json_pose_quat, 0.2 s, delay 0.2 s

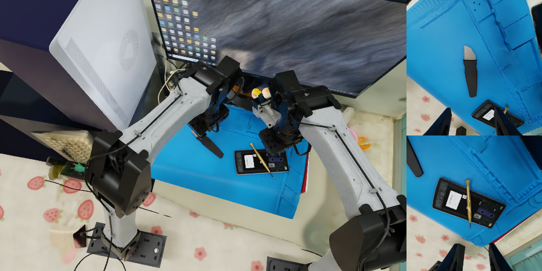R 320 -104 129, 2 2 -100, 62 -79 0, 37. L 346 86 117, 5 1 -100, 79 -61 3, 52. Camera 43 39 807, 37 7 -93, 19 -98 0
{"right": {"position": [0.320, -0.104, 0.129], "rotation": [0.006, -0.945, -0.326, -0.012], "gripper": 0.037}, "left": {"position": [0.346, 0.086, 0.117], "rotation": [0.007, 0.897, 0.441, 0.022], "gripper": 0.052}}

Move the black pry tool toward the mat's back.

{"right": {"position": [0.318, -0.095, 0.098], "rotation": [0.000, -0.937, -0.348, 0.005], "gripper": 0.036}, "left": {"position": [0.341, 0.081, 0.084], "rotation": [-0.004, 0.880, 0.475, -0.001]}}
